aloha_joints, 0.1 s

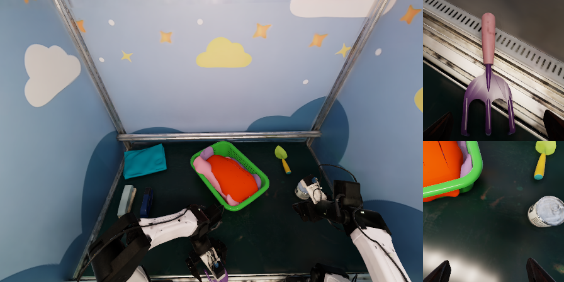R joints -12 52 44 -48 -20 -26, 245 -298 173, 59 22 -78, 34 -94 -2, 77. L joints -50 93 49 -53 39 99, 57 63 65, -56 -32 -77, -53 85 4, 98. Camera -74 61 849, 70 -1 -71, -2 -100 -1
[-0.880, 1.617, 0.855, -0.932, 0.688, 1.725, 0.99, -0.212, 0.905, 0.776, -0.846, -0.345, -0.447, 0.78]

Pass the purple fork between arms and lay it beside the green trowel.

[-0.894, 1.655, 0.814, -0.791, 0.689, 1.683, 1.00, -0.212, 0.905, 0.776, -0.846, -0.345, -0.447, 0.78]
